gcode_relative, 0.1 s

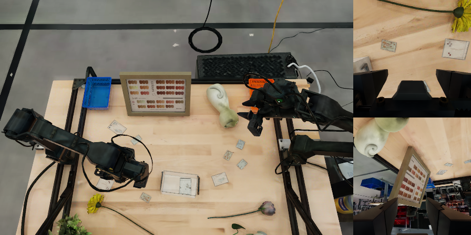R 109 -225 251, 32 67 -67, -90 43 0, 36. L -110 187 113, -10 -3 -99, 25 97 -6, 79. Camera -275 -10 1047, 40 2 -91, 1 -100 -1

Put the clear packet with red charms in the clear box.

T1 G91 G1 X0.0 Y0.0 Z0.0 A0.0 B0.0 C0.0 S36.1
T2 G91 G1 X0.5 Y5.7 Z-1.0 A0.2 B0.4 C-0.2 S79.8
